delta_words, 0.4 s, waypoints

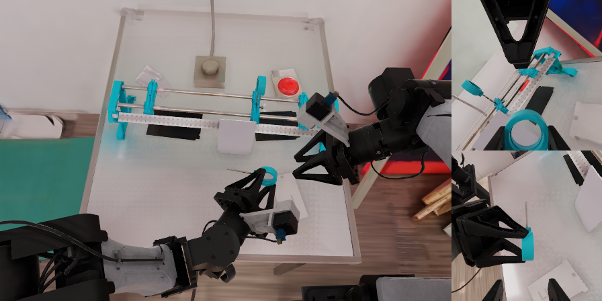R 160 530 229, -77 63 -7, 24 40 89, 42. L 102 576 214, 57 7 82, 56 70 -44, 39. Camera 701, 4 90 43, 100 -5 0

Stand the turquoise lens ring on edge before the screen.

R left 40 down 32 near 2 tipnear 1 close 1 L right 1 up 4 tipright 1 close 10
